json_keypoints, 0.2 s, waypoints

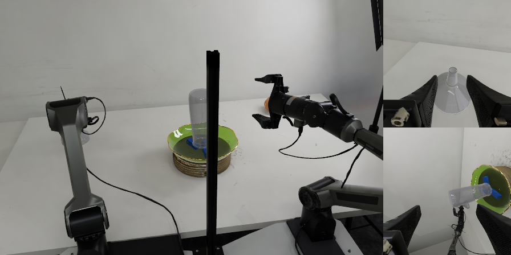R 236 -195 303, 90 39 -19, -24 8 -97, 100. L 588 424 91, 88 21 -42, 23 -97 0, 51. Camera -665 126 747, 86 -12 -50, -15 -99 -2
{"right": {"points": [127.5, -242.4, 325.5, 249.8, -200.3, 360.9, 221.4, -190.7, 244.9]}, "left": {"points": [482.6, 398.8, 142.1, 596.6, 389.2, 91.4, 580.2, 458.2, 91.1]}}

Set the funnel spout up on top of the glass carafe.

{"right": {"points": [127.3, -242.1, 325.6, 249.6, -200.1, 360.9, 221.4, -190.5, 245.2]}, "left": {"points": [494.5, 400.0, 141.1, 608.1, 390.8, 89.7, 591.7, 459.0, 89.2]}}
